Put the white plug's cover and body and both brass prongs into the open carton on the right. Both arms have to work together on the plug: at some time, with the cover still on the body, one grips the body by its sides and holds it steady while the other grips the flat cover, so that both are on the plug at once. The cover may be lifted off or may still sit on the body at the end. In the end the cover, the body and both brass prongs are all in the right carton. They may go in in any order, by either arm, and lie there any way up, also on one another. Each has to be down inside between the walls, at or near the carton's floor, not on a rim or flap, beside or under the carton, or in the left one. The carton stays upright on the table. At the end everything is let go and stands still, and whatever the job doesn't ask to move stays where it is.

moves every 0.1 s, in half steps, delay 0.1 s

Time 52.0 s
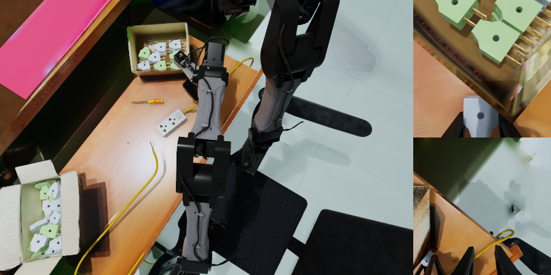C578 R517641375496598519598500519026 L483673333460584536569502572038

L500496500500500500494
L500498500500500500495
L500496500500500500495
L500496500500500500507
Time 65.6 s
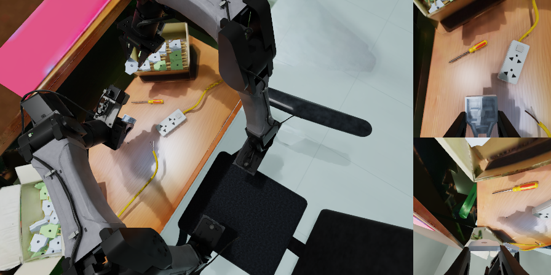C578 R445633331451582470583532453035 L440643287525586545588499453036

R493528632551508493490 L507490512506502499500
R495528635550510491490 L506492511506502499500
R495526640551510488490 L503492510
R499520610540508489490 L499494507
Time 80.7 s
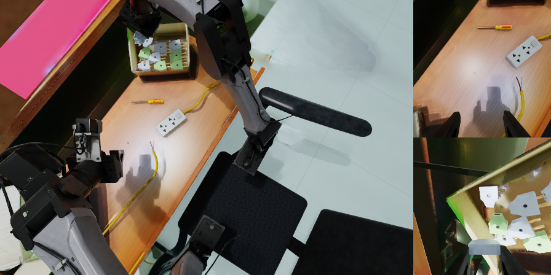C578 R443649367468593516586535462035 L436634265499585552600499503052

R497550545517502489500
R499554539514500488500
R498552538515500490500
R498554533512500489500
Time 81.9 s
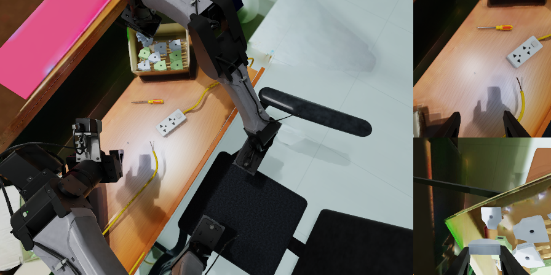C578 R443655373473593526586535464035 L436634265499585552600499503052

R498542517505498493500
R500542516504498491500
R498534513503498494514
R499520510503498496512
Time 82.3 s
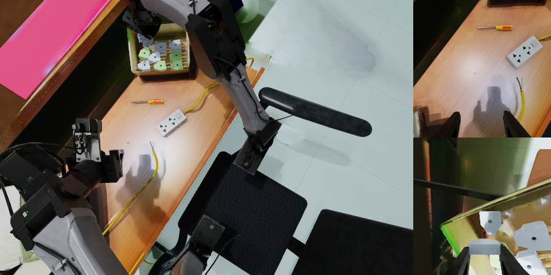C578 R443659374475593526587533464038 L436634265499585552600499503052

R497502506504498498507
R497494504
R498494501
R498494501
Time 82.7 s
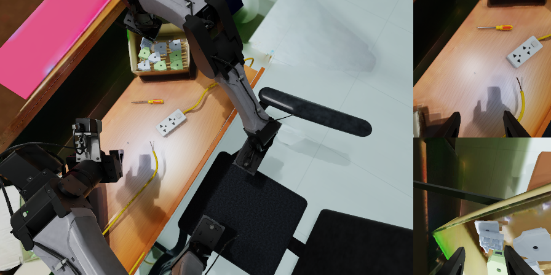C578 R443661374477593527588532465047 L436634265499585552600499503052

R498494501
R498494501
R498494501
R498494501
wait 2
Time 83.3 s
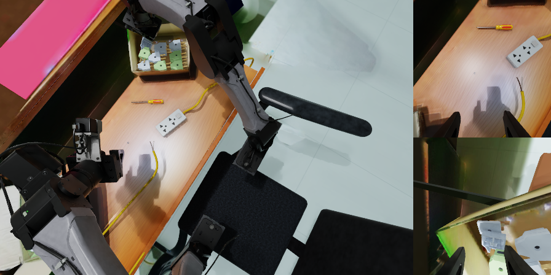C578 R442660375476593528588533466047 L436634265499585552600499503052

R503504496
R503504496
R503502496
R504502498
hold
R504492498
R503484496
R504466495
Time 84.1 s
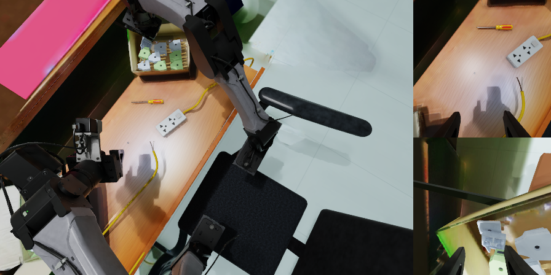C578 R442660375476593527588533466047 L436634265499585552600499503052

R506448494
R511426487
R519412480
R529398470499500503506
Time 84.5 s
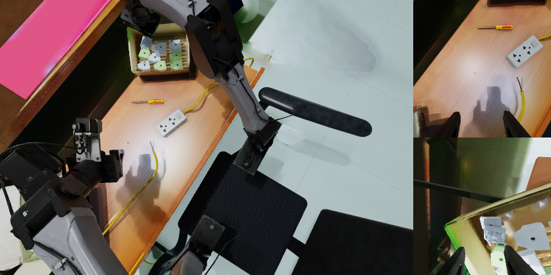C578 R443655374477593527588532465047 L436634265499585552600499503052

R534380463502500504506
R538374461504500507505
R534372463507500508500
R530392467507500508500
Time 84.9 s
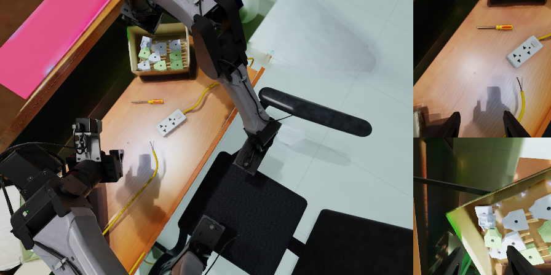C578 R447646370479594525589529465053 L436634265499585552600499503052

R524416473504500507500
R519440480503502505500
R513450486504502507500
R509450491507502508500
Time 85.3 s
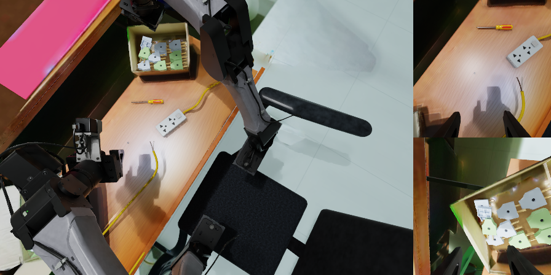C578 R449640367479595525589529465054 L436634265499585552600499503052

R507450492507502508500
R505450493507502508500
R505450493507502508500
R506454494507502508500
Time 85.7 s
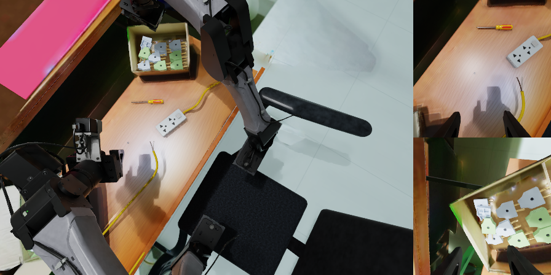C578 R450638367478594525589530465054 L436634265499585552600499503052

R504466495504502507500
R504486498
R502508499
R500518500
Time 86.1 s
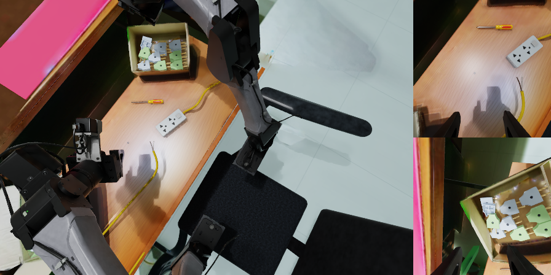C578 R450631366475592529587535466054 L436634265499586552600499503052

R500518500
R500516500
R500516500
R500516500
R500516500
R500514500
R498512501
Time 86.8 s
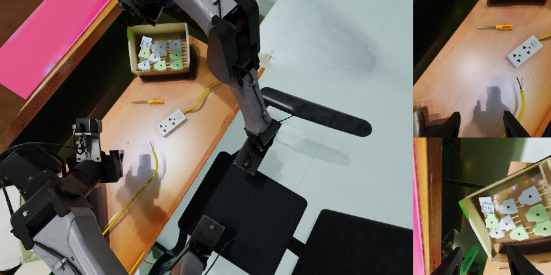C578 R451632366475593528588534465054 L436634265499586552600499503052

R498512501
R498510501
R498510501
R498506501
hold
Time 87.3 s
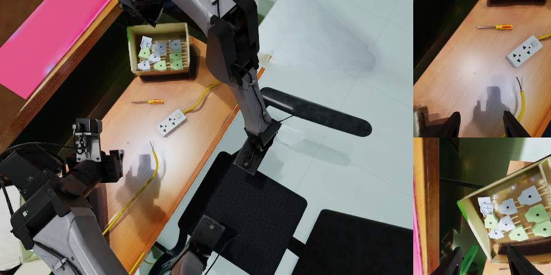C578 R451633366476593527588533465054 L436634265499586552600499503052

hold
hold
hold
hold
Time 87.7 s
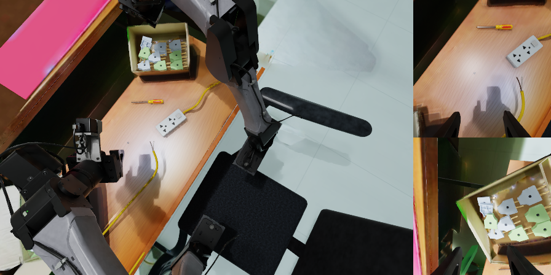C578 R450633366476593527588533465054 L436634265499586552600499503052

hold
hold
hold
hold
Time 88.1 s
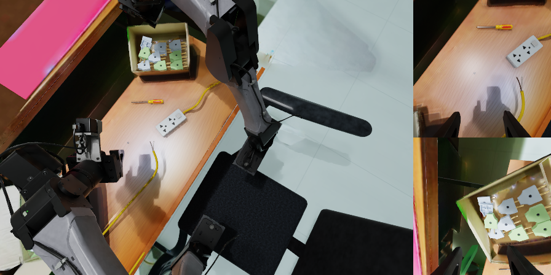C578 R450633366476593527588533465054 L436634265499586552600499503052

hold
hold
hold
hold
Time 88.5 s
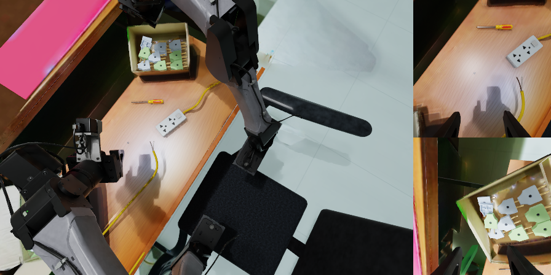C578 R450633366476593527588533465054 L436634265499586552600499503052

done
